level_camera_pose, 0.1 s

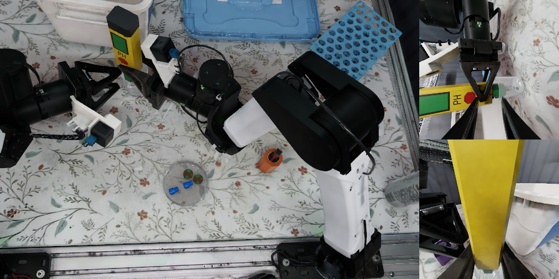R -84 590 370, -89 1 46, 46 0 89, 35. L -114 596 332, 80 28 53, -18 96 -23, 37. Camera 694, 11 93 35, 99 -11 0
R479648342411501546546500589035 L472649333580528553482596477037

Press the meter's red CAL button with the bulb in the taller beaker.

R480649342412502547547501588000 L473648333581526553482596480036
